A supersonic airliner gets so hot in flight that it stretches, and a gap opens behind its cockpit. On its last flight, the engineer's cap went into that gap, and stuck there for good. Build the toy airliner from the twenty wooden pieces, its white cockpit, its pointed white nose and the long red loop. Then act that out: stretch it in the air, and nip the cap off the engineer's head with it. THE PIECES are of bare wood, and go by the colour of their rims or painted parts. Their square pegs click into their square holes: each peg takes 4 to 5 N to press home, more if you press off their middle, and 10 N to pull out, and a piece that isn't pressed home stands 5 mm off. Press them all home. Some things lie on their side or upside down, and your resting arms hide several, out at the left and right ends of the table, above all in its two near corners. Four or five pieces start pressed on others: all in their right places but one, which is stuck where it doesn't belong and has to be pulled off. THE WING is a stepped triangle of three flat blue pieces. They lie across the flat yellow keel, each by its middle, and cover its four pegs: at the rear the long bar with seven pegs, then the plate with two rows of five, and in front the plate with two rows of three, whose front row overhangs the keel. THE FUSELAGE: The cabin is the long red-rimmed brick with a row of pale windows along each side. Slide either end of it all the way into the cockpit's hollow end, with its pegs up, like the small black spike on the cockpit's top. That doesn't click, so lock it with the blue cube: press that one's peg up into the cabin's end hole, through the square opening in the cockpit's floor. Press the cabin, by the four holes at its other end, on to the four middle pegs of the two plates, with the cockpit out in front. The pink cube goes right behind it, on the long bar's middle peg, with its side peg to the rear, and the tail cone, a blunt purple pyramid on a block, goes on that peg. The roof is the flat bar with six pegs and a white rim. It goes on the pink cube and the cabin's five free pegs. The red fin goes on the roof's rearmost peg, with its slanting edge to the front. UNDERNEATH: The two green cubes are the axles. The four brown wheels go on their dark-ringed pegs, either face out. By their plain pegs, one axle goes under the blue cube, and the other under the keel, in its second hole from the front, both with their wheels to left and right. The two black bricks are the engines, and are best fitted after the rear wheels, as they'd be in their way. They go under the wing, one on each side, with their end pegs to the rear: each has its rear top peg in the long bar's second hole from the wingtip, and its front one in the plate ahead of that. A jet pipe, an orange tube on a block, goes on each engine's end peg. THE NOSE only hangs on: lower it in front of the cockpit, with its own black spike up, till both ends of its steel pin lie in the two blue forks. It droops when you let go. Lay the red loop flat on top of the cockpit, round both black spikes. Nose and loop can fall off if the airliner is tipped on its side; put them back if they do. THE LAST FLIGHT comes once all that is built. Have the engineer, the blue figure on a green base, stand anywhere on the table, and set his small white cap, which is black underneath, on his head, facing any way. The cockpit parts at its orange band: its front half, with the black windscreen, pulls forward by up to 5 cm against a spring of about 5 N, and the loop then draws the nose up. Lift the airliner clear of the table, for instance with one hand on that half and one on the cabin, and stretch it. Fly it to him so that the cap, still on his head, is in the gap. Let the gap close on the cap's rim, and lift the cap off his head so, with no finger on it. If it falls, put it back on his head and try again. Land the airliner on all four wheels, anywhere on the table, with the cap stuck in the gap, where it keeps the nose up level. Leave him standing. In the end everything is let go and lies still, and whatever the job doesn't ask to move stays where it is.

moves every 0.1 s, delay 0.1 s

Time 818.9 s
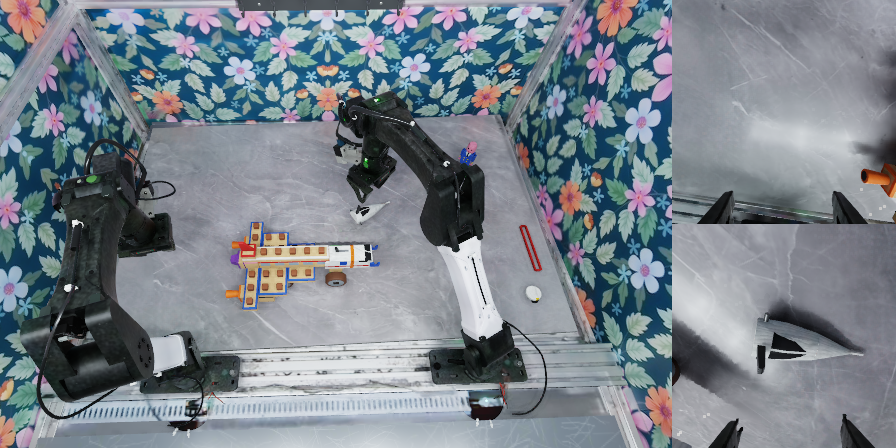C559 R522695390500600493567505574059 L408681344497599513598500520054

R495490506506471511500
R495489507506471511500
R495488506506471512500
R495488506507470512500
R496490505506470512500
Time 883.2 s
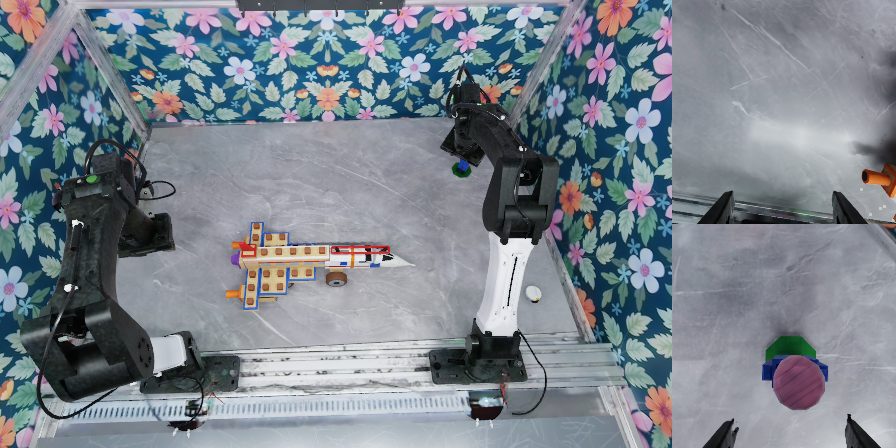C559 R591700426529589535578499437064 L408681344497599513598500520054

R512496506503503497500
R512495506503503497500
R512495506503503497500
R512495506503503497500
R512495506503503497500
R512495506503503497500
R512495506503503497500
R511495506503503498500
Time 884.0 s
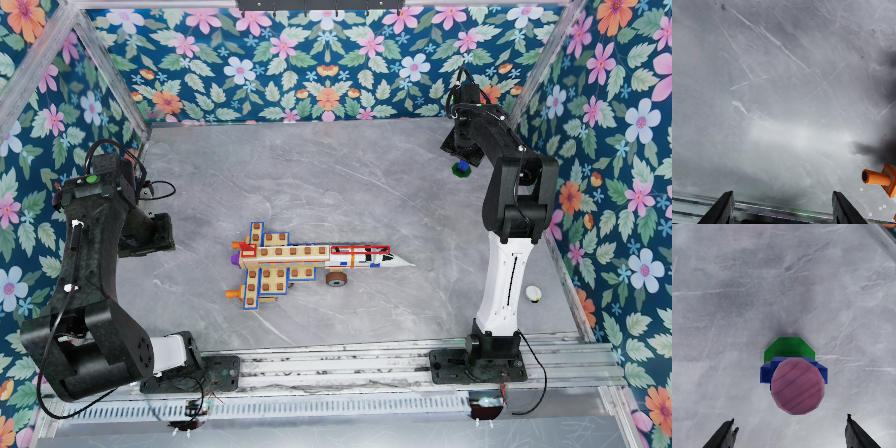C559 R591700426530589535577499437064 L408681344497599513598500520054

R507495505503502499500
R503496503
R500497502
R500498501
R500498501
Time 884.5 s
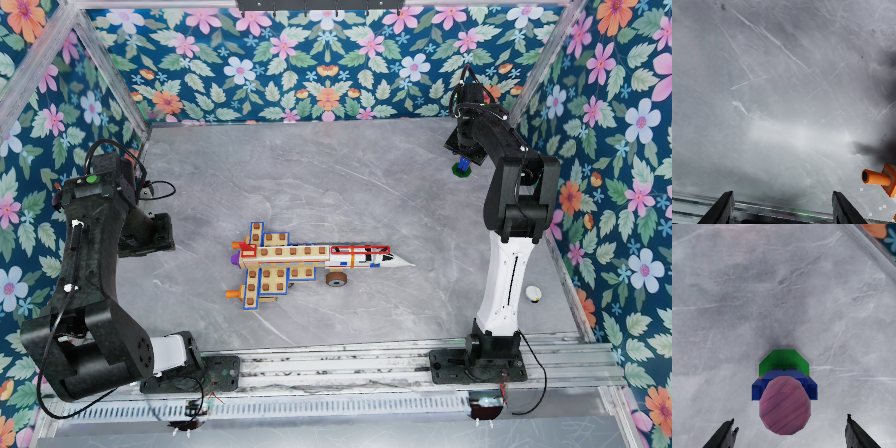C559 R594700427532587537576499435064 L408681344497599513598500520054

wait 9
R503505505500499500500
R505510509500498501500
R505512511
R504516509
R502516507499497501500
R500513506499496501500
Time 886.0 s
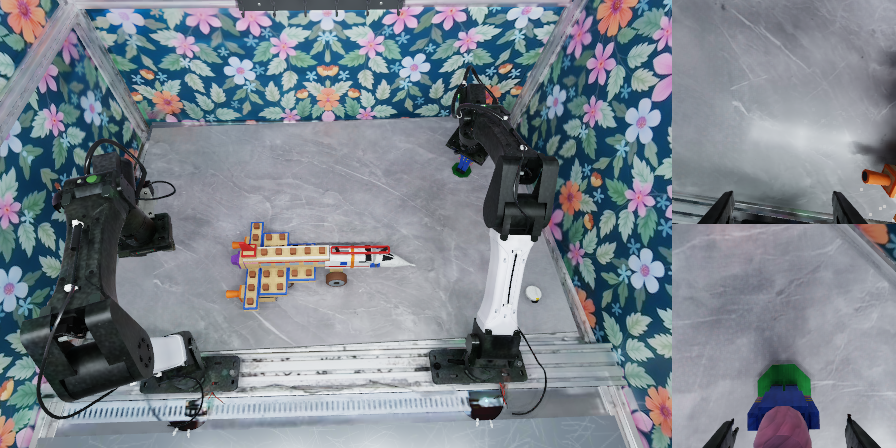C559 R596702430533587537575500434064 L408681344497599513598500520054

R499511504499497501500
R497510501
R497510502
R498512502498497501500
R498514501498497501500
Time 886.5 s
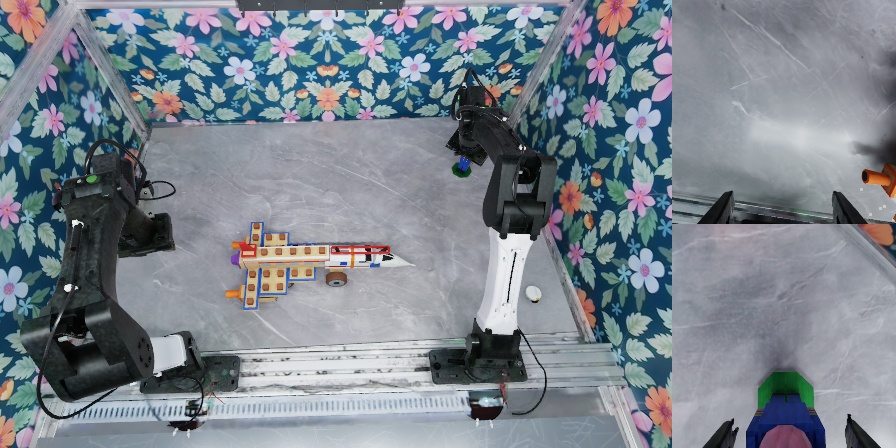C559 R597704431533586538575500434064 L408681344497599513598500520054

R499514501497497501500
R499511501498497501500
R498510500498497501500
R498508500498497501500
R497507500498497501500
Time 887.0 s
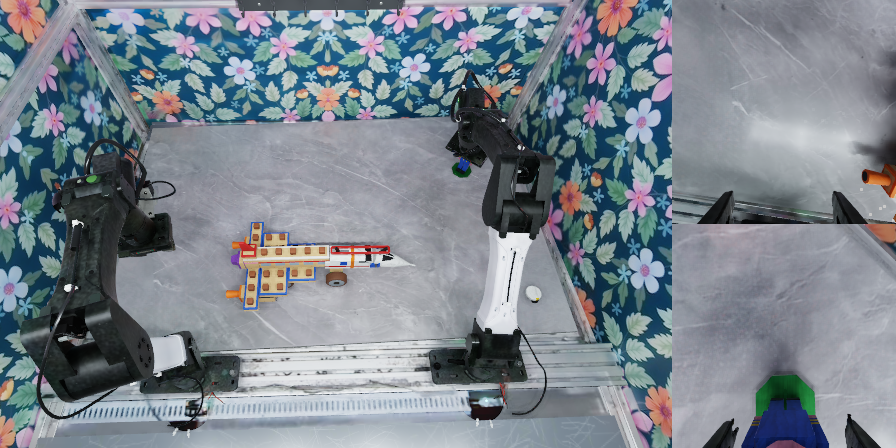C559 R597706432533587538575500434064 L408681344497599513598500520054

R497508500498497501500
R497508500498497501500
R497508500498497501500
R497508499498497501500
R497508499498497501500
R498507499498498501500
R497507499498498501500
R497507499498498501500
R498506499498498501500
R498505499498498501500
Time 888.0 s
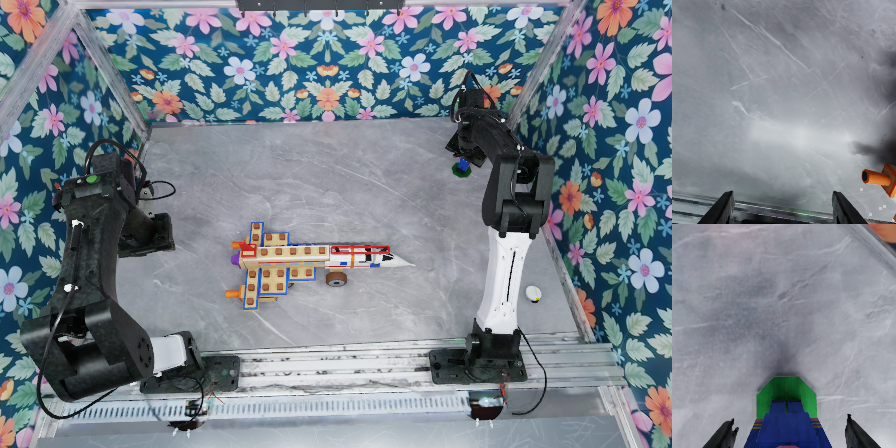C559 R597707432533587538575500434064 L408681344497599513598500520054

R497505499
R497505499
R497505499
R498504499
R498504499
R498504499
R498503499
R498502499
R498502499
R498503499
R498503499
R498503499
R498503499
R498503499
R498502499
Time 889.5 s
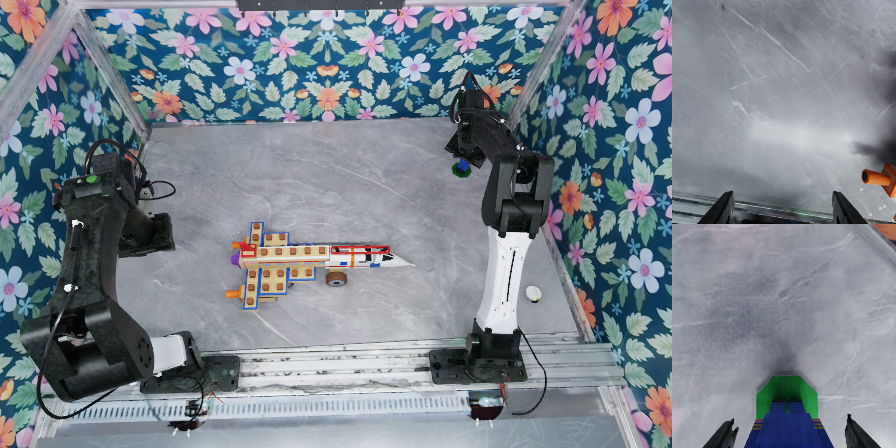C559 R597708432532587537576500435064 L408681344497599513598500520054

R499502499
hold
hold
hold
R500500499499500500460
R500500499499500500460
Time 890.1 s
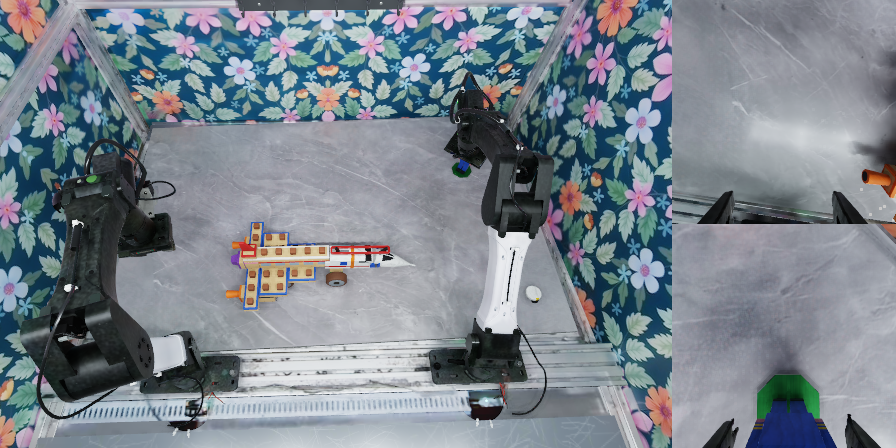C559 R597708432531587537577500436054 L408681344497599513598500520054

R500500499500500500460
R500500499500500500460
R500500499500500500460
R500500499500500500460
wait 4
R500489500501500500490
R500478501502500500490
R499468500
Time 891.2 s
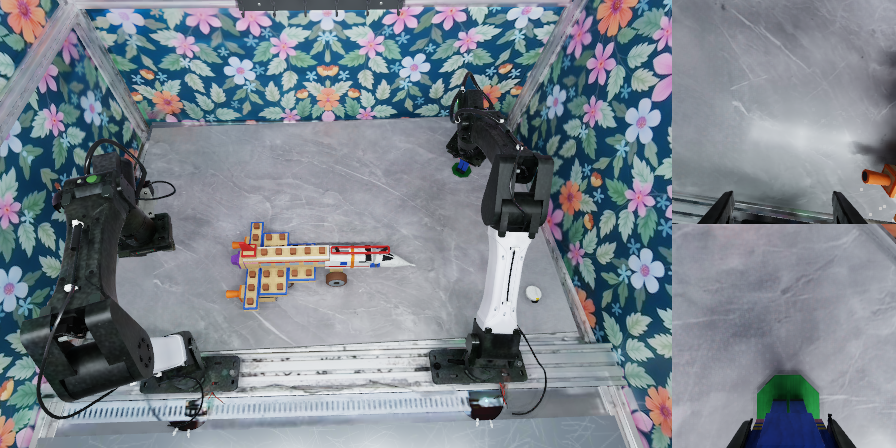C559 R597708432531588537577500436043 L408681344497599513598500520054

R499458501
R488454497502496500490
R477456491501492500490
R465462484502488500490
R456461482504485500490
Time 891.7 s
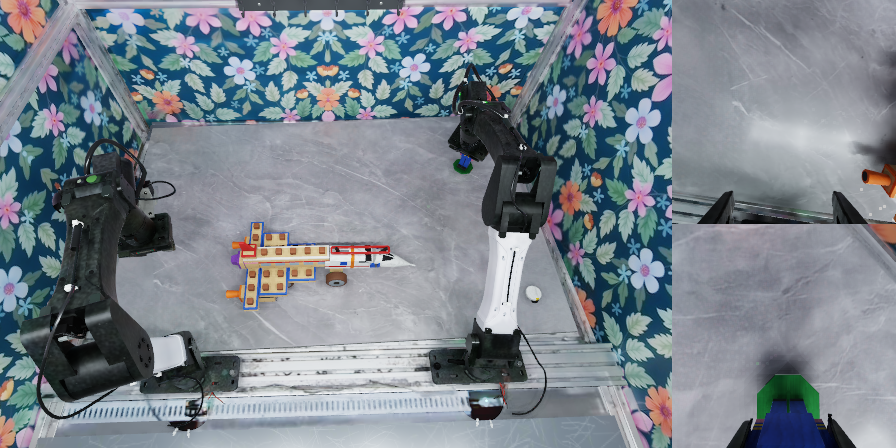C559 R595702430530589535578498438043 L408681344497599513598500520054

R458463487507485500490
R460468490509485500490
R463474488510486500490
R462479483508486500490
R470478491509489500490
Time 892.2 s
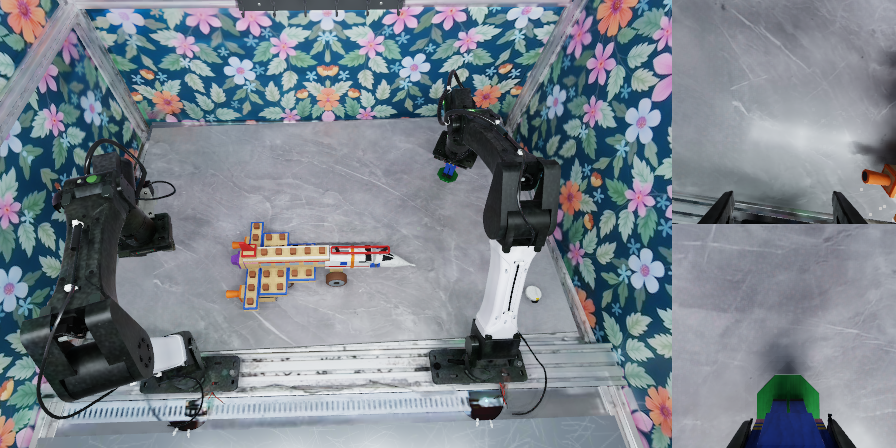C559 R580699420522590538588498453043 L408681344497599513598500520054

R468476494510488500490
R467477491511488500490
R462479484509486501490
R469478490509489501490
R467477493510488502490
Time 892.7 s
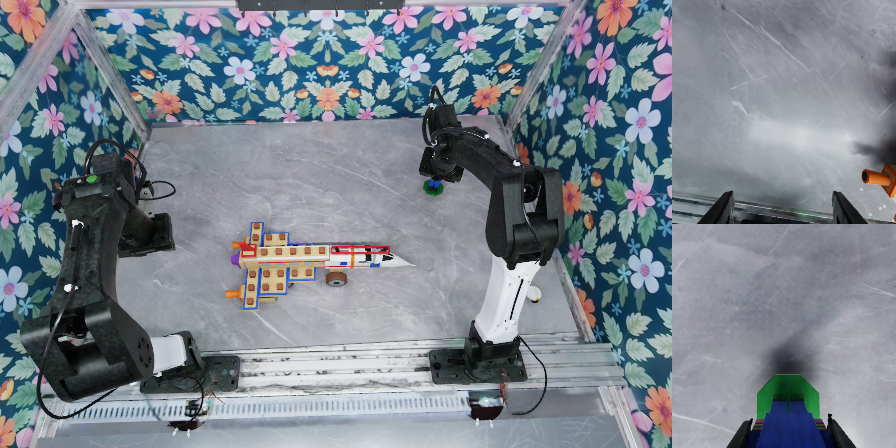C559 R569700410516590541595498468043 L408681344497599513598500520054

R467479491510488501490
R460481485509486501490
R467480491508489501490
R467480491509488502490
R467481489509488502490
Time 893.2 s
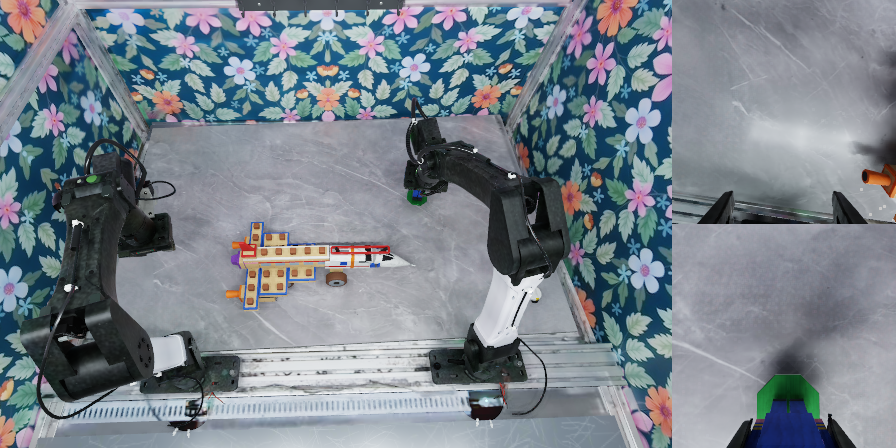C559 R557701403509589544598498483043 L408681344497599513598500520054

R463484482508487502490
R458488480508485503490
R461492483509486503490
R473492490508490503490
R482496498507494502490
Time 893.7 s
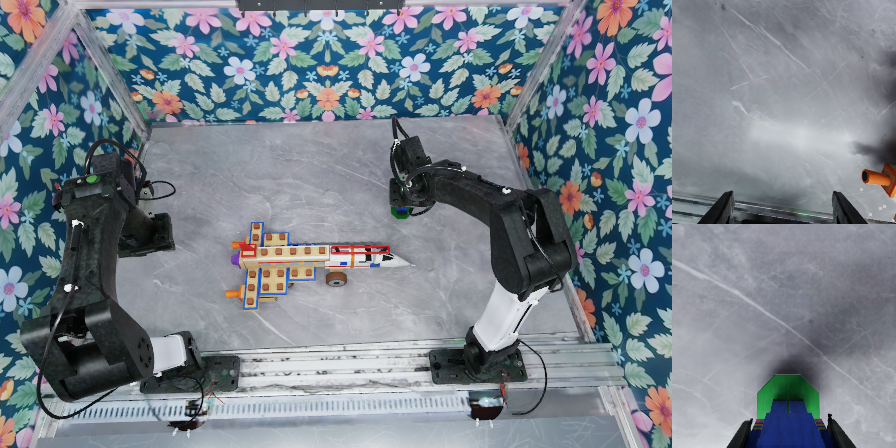C559 R545704392502589545600499499043 L408681344497599513598500520054

R488497504507496502490
R490500505506497502490
R491502503504498502490
R490502504504498501490
R490504503503498501490
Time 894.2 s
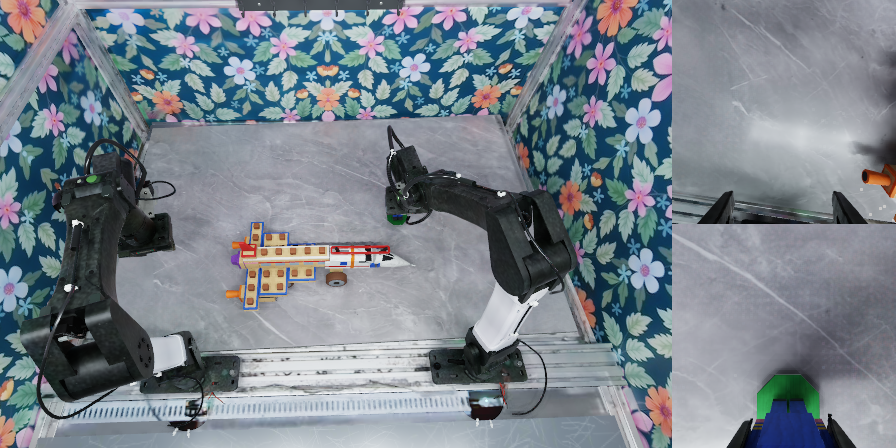C559 R543707391500588547600499503043 L408681344497599513598500520054

R491504502502498501490
R495500504504500501490
R499498506505501501490
R499498505504501501490
R499499504503501501490
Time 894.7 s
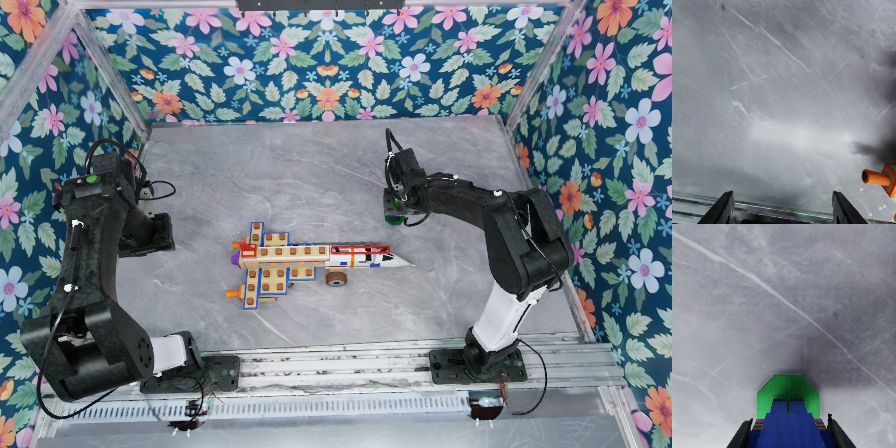C559 R542708392499588548600500503043 L408681344497599513598500520054

R499500503503501500490
R499501502
R499501502
hold
hold
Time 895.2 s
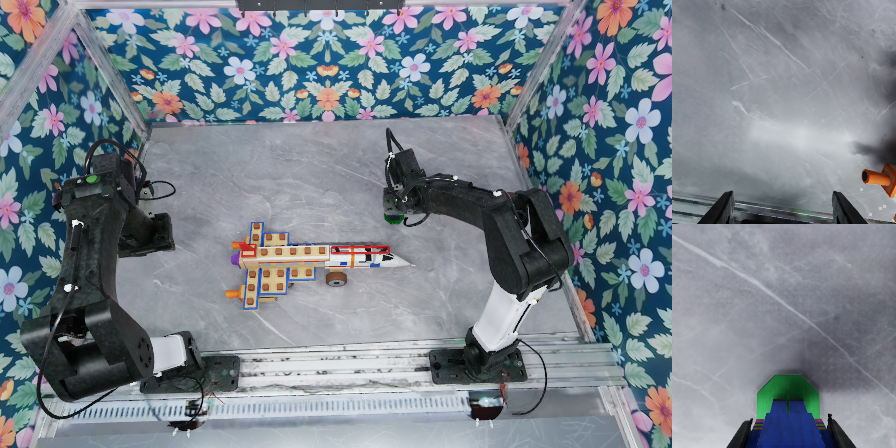C559 R542708392498587549600500503043 L408681344497599513598500520054

hold
hold
hold
hold
hold
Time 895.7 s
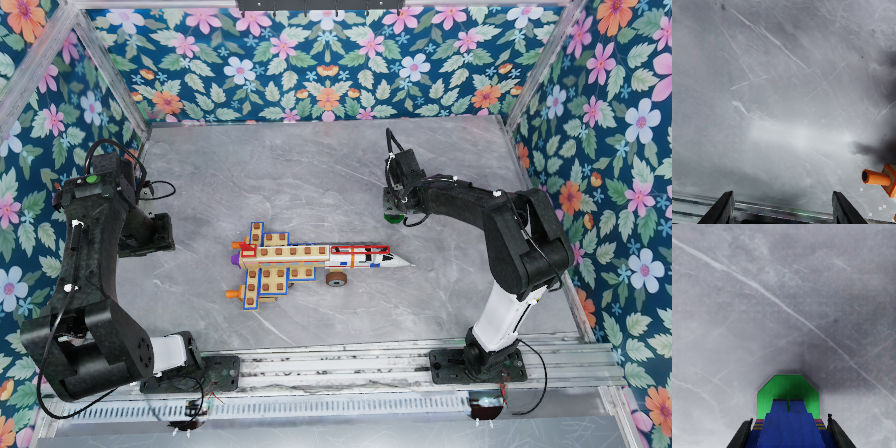C559 R542708393498586550600500503043 L408681344497599513598500520054

R500501499499500500522
R500501498498500500522
R500500498498500500520
hold
hold
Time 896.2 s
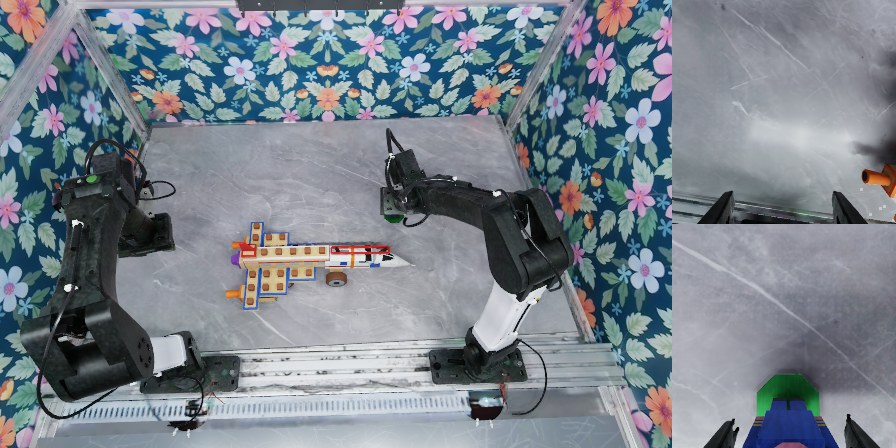C559 R542708393498586551600500503063 L408681344497599513598500520054

hold
hold
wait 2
R499498501
R498497502
R498497503
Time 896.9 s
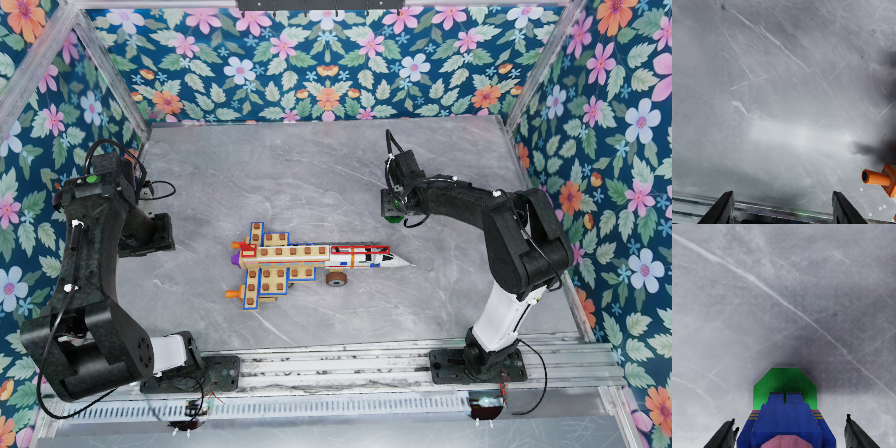C559 R543709392499587549600499503063 L408681344497599513598500520054

R498497503
R496487502503500502500
R494478500504500503500
R495466497505500503500
R495455494506500503500
R504445490506500501500
R513444484504500499500
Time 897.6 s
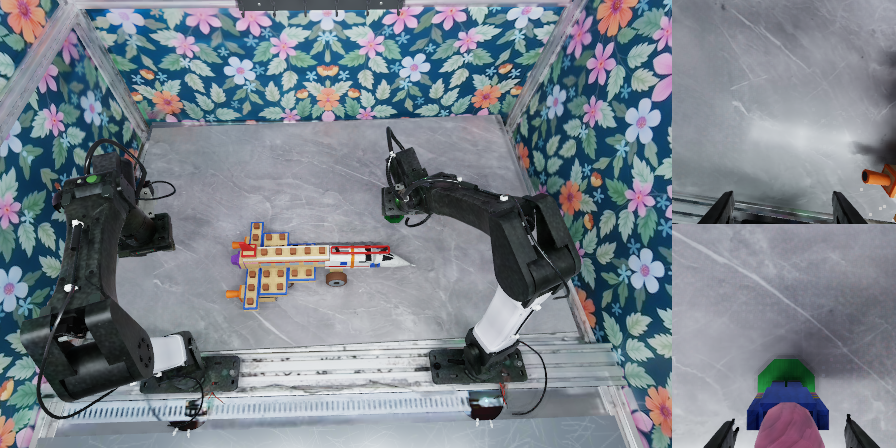C559 R542703390498587550600500503063 L408681344497599513598500520054

R526450477500500498494
R536457471496499497494
R542468472494498496500
R542476472493497496500
R539481473493496495500
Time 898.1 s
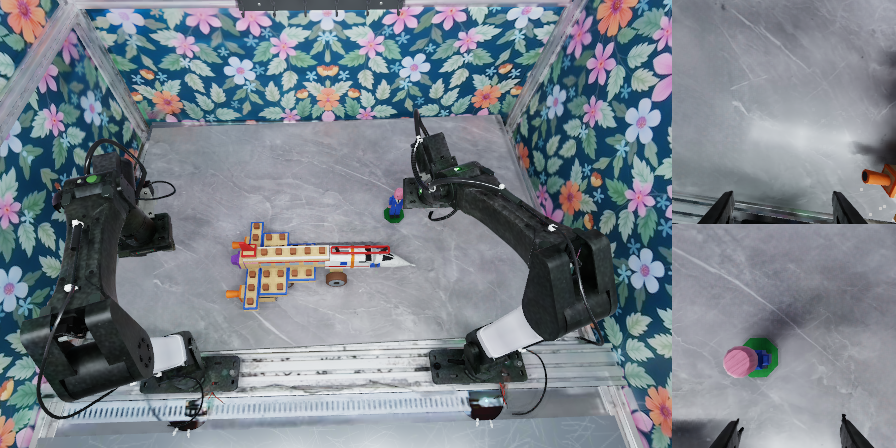C559 R553687382501587549600498501058 L408681344497599513598500520054

R525486480495496497500
R523484479496495497500
R525483477496495498500
R531480473496496498500
R524481478498497498500
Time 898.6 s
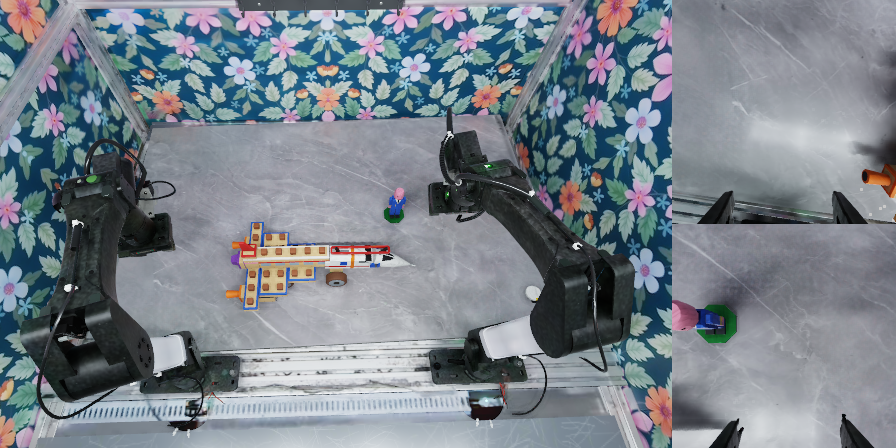C559 R566683374506591541600493502058 L408681344497599513598500520054

R521483476497495499500
R522485473496495499500
R527485468495496499500
R530491466494496499500
R528499466493495500500
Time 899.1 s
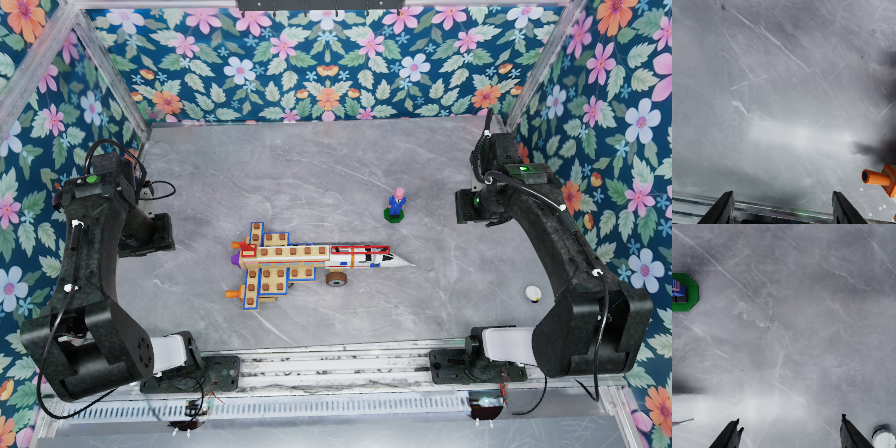C559 R579679365509593535600490501058 L408681344497599513598500520054

R526507468492494500500
R526517474492493501500
R527524480492493502500
R528527486493493503500
R519522493496493503500
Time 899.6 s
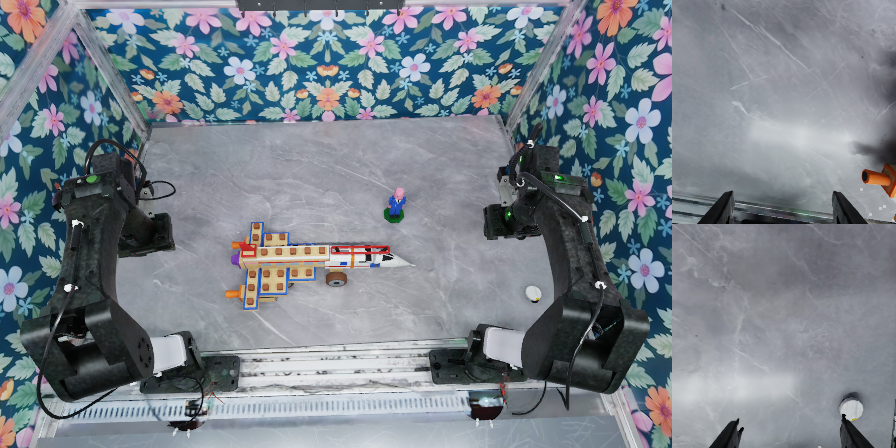C559 R593683356509596525599490501058 L408681344497599513598500520054

R519521493499492503500
R522520490501493503500
R527522486501494504500
R519517490501494503500
R516517489502493503500
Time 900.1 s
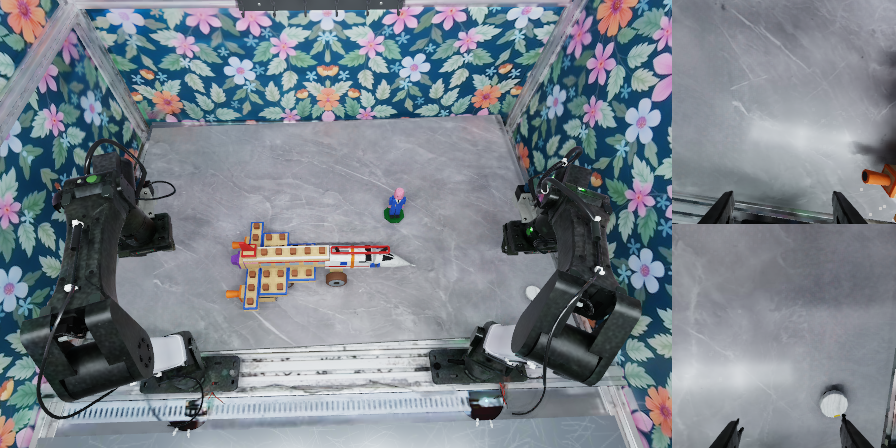C559 R605692350506598519600493502058 L408681344497599513598500520054

R518517486503493503500
R523521480503494504500
R516517486503494503500
R512518486505493503500
R511517485506492503500
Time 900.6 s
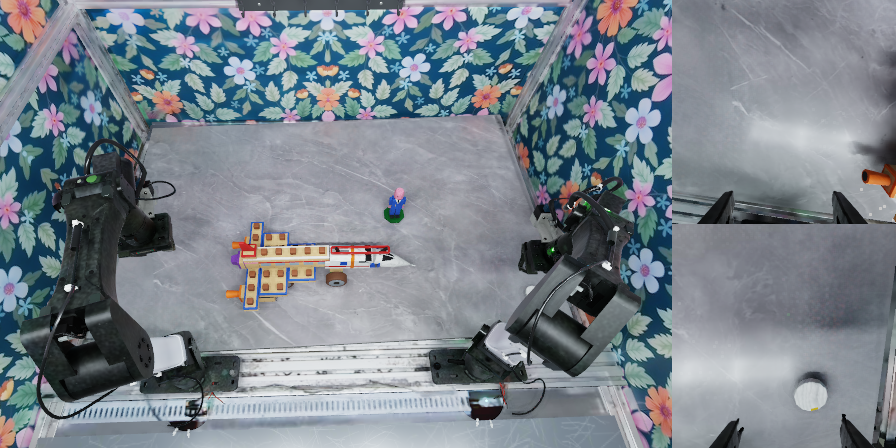C559 R614699342503598518600496502058 L408681344497599513598500520054

R513519482506494503500
R510515486505494502500
R505514492505493502500
R502512494505494502500
R501512494505495502500
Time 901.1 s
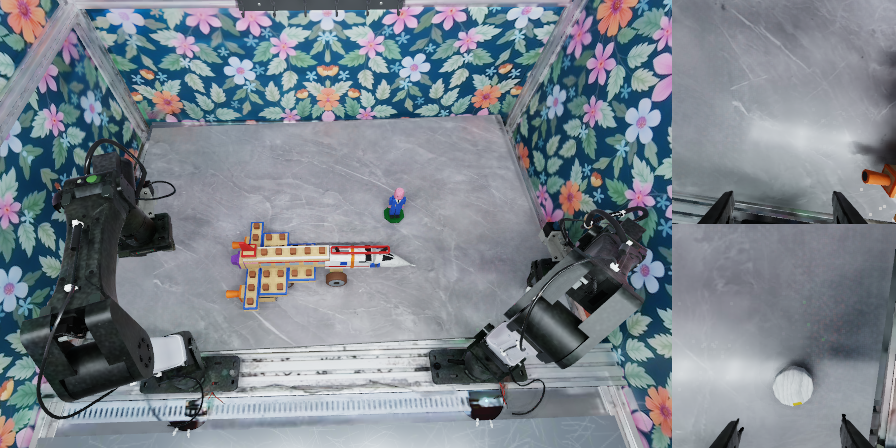C559 R620705335501598521600498504058 L408681344497599513598500520054

R500510495505496502500
R499509497505496502500
R498507499504496502500
R496508500503497501500
R495509500503498501500
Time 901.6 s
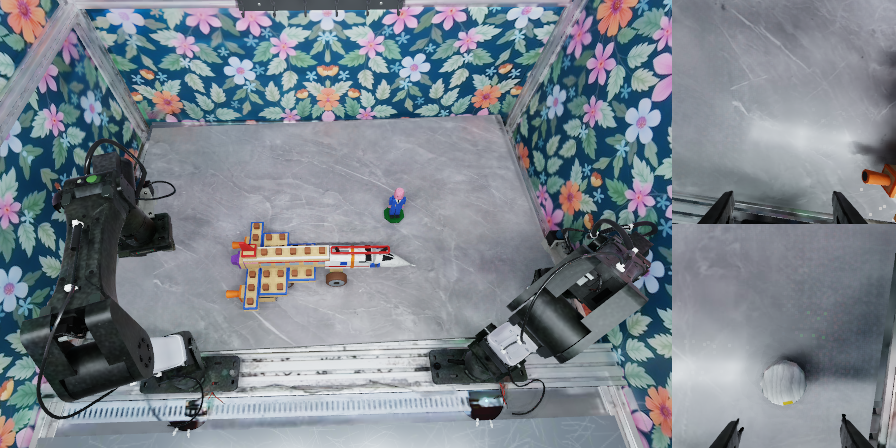C559 R622708333500597523600499505058 L408681344497599513598500520054

R494509500503498501500
R495507501502498502500
R496505502502498502500
R496504502502499502500
R495502502503499501500
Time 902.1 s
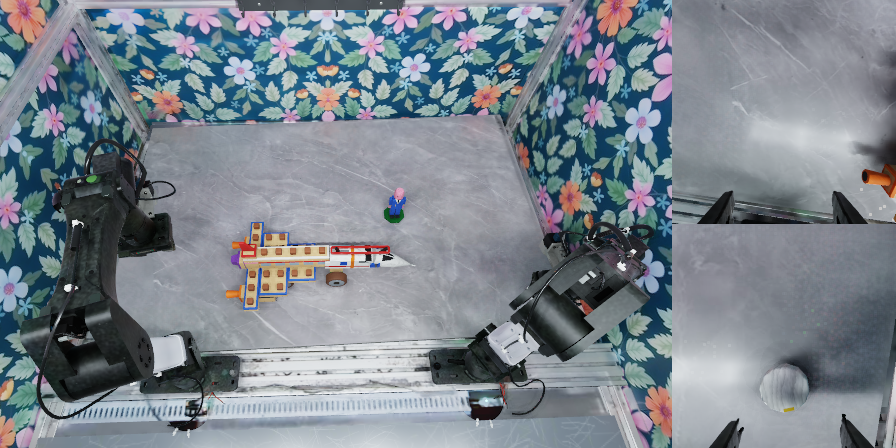C559 R622711333500597523600499506058 L408681344497599513598500520054

R495501502503498501500
R494501501502499502500
R494501501502499502500
R494501501502499502500
R494501501502499502500
R494501501502499502500
R494501501502499502500
R494501501502499502500
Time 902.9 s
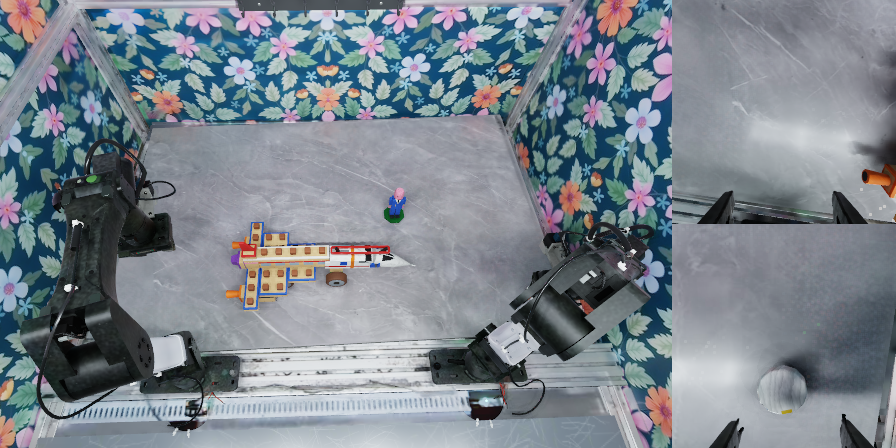C559 R622711333500597523600498506058 L408681344497599513598500520054

R495500501
R498499501
hold
hold
hold
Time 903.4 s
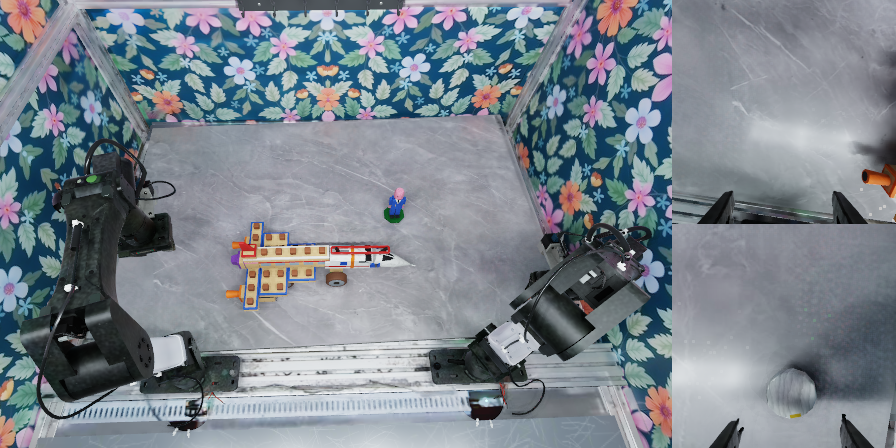C559 R621711333498597524600500506058 L408681344497599513598500520054

R502507497500503500500
R503513494499507500500
R504515493499508500500
R503515498499506500500
R504513503499503499500
R503512505
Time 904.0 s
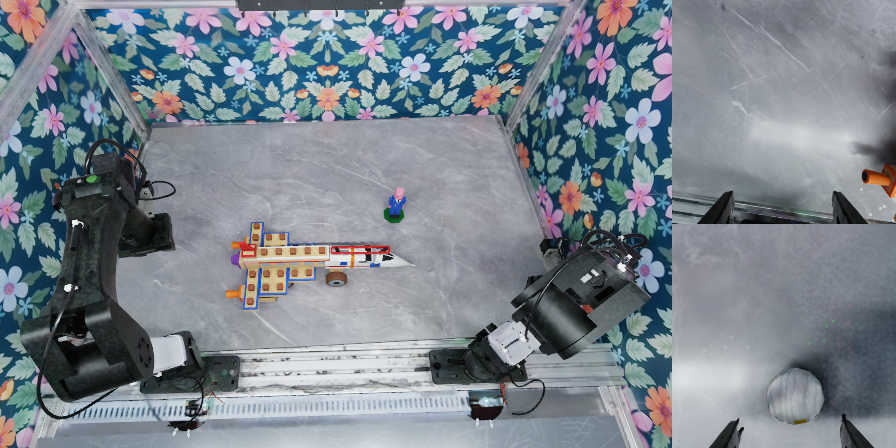C559 R621715332498597524600501503058 L408681344497599513598500520054

R503509503
R503507504
R504506504500501499500
R503507504
R503508503
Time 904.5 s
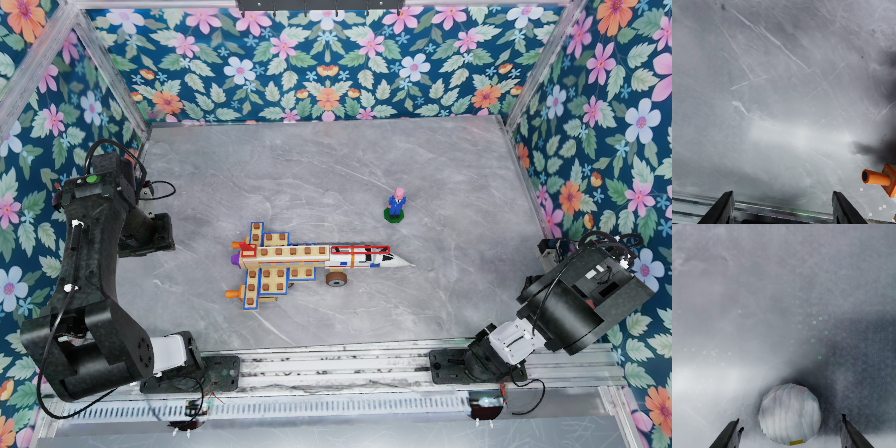C559 R622718333499597525600500502058 L408681344497599513598500520054

R501508502
R500508502
R500506502
R500506502
R500505501
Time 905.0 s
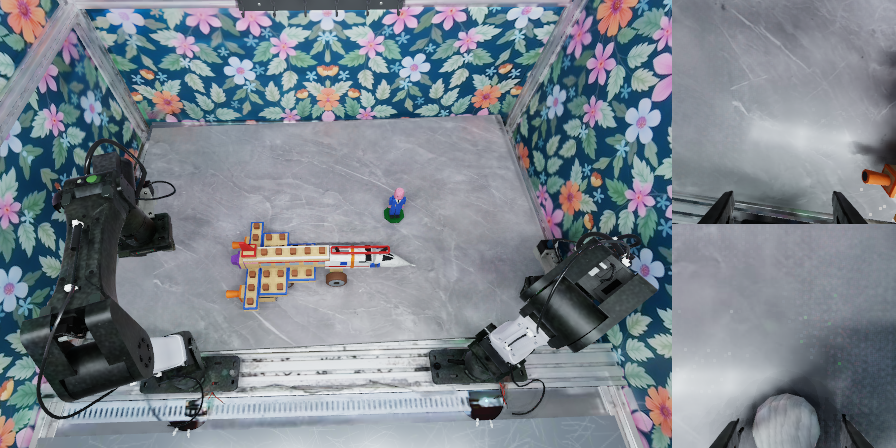C559 R622720334500597526600499503058 L408681344497599513598500520054

R500504501
R499504500
R499504500
R499503500
R499503500
R499503500
R499503500
R499503500
R499503500
R500503500
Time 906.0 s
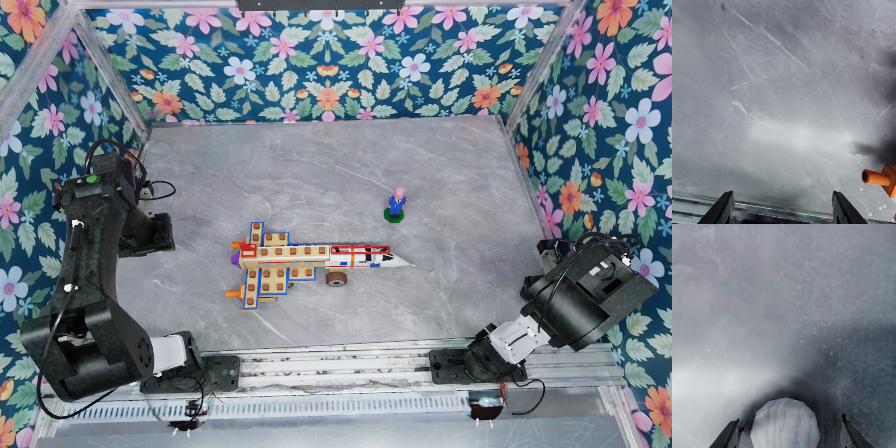C559 R622720334500597526600499503058 L408681344497599513598500520054

R500502500
hold
hold
R502500499
R502501499
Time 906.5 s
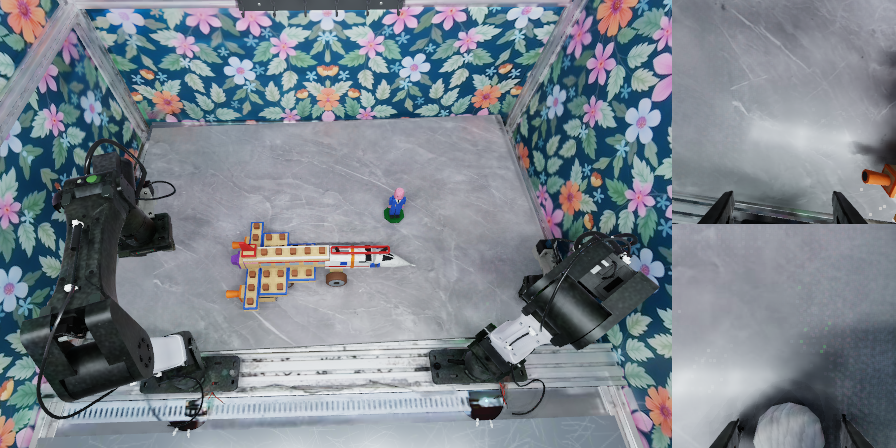C559 R622721334499597525600500502058 L408681344497599513598500520054

R502500499
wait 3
R501500499500500499460
R501500499500500499460
R501500499500500499462
R501500499500500500465
R501500499500500500465
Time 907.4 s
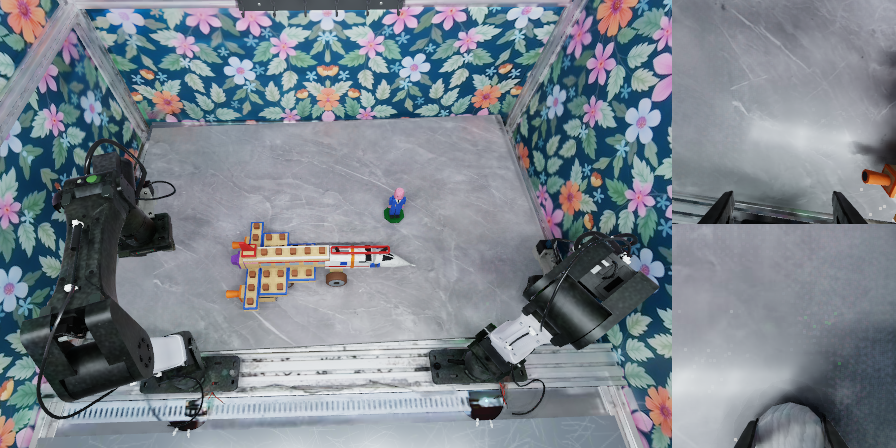C559 R622721334500597525600500502036 L408681344497599513598500520054

R500500499500500500465
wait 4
R504491502501500498490 L506500508502501498506
R507483504502500496490 L513500516504501497506
R506474505502500496490 L523500524507504494500
R506467506502501496490 L532499531510505492500
R504471505 L528498528510504492500
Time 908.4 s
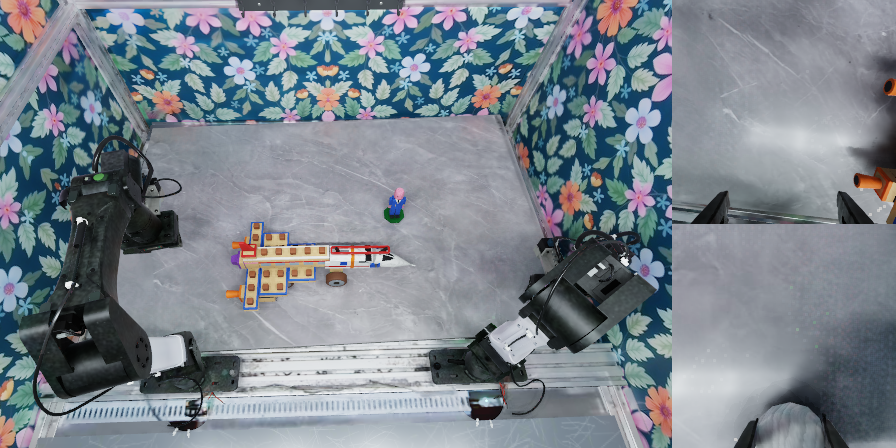C559 R623717335502597526600498502036 L412682347499599516599498516059

R498474505 L531497528510504492500
R492475506498500501490 L535497528509505491500
R491471509 L542497529510506490500
R494475508 L532497524508504491500
R489478512499500500490 L533497521508504490500
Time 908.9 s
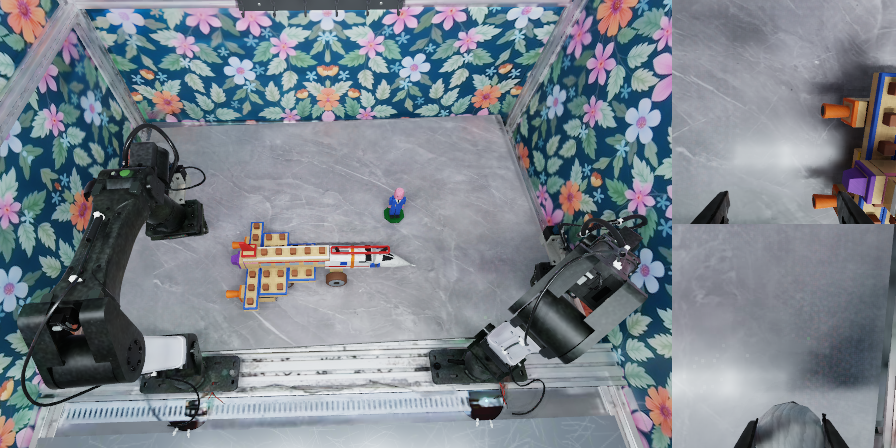C559 R622709338503596526600496503036 L425681355509596525599489506059

R483479517498499500490 L537498519507505489500
R479476524499498500490 L544499520507507488500
R487479518 L535501515505505490500
R485484517499501500490 L535500513504505490500
R479490519497501501490 L539499512504505489500
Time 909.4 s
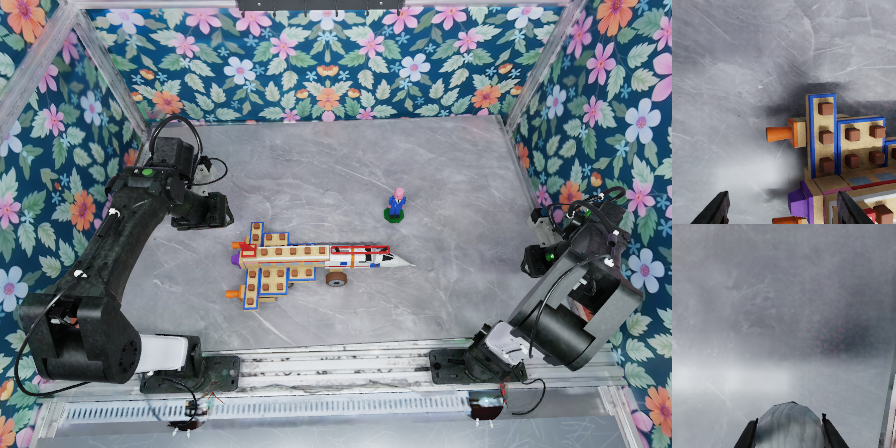C559 R615703345501597525600497507036 L438680361521593531598479496059

R471491526496499502490 L547497512505507488500
R480492520 L538498510504506489500
R481491517498502501490 L536495513504506489500
R478488517499502499490 L538494516505506488500
R471485522500500499490 L545491519506508487500
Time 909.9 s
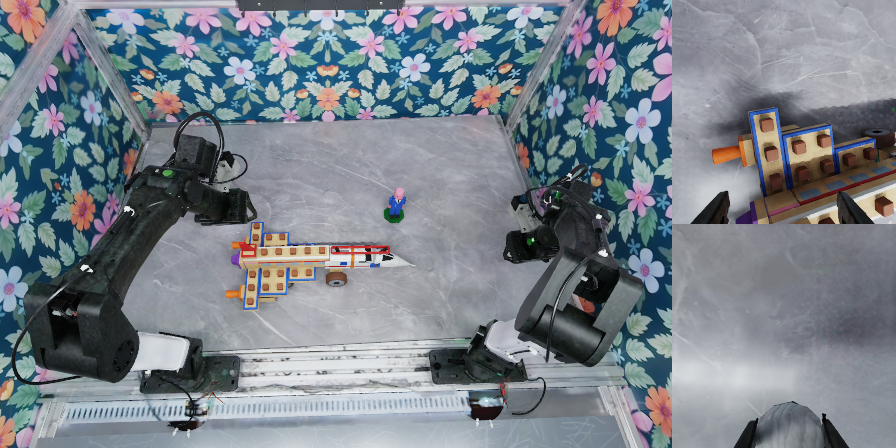C559 R605702352498598521599500511036 L451680364533589533594470487059

R477486518 L539489518506507489500
R478485516501502499490 L539489522506507488500
R474485516 L541492526506508487500
R466482520501500499490 L547495527506510486500
R477485516 L537495521505508489500
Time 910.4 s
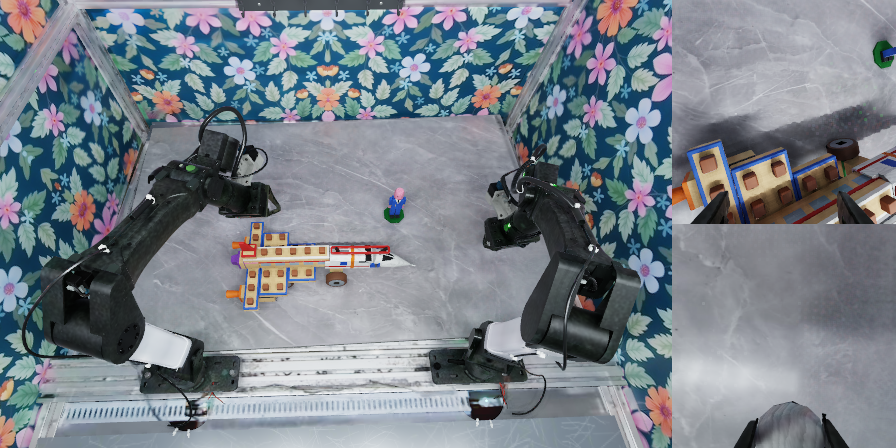C559 R592698359498598520599499516036 L465680370545584531589461477059

R481485516501502499490 L537495522507509488500
R480485517501502499490 L539495525508510488500
R473482522502500499490 L546498528508513487500
R479485519 L538498523507511489500
R481485520 L539498520507511488500
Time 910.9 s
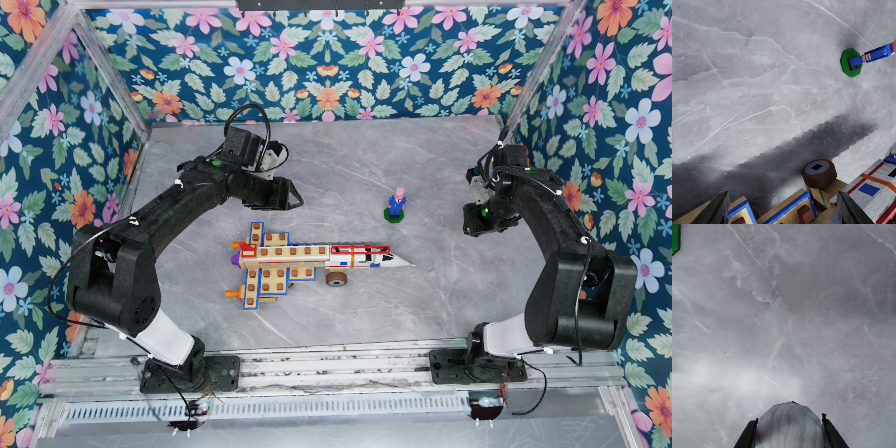C559 R581693365497598522598499520036 L477684376556578528582453467059

R480485523501501499490 L541498519508512487500
R474481529 L548501522508514486500
R481484523502500499490 L539500518507511488500
R481485521502500500490 L540501515507512488500
R479487520501500499490 L542500514507513486500
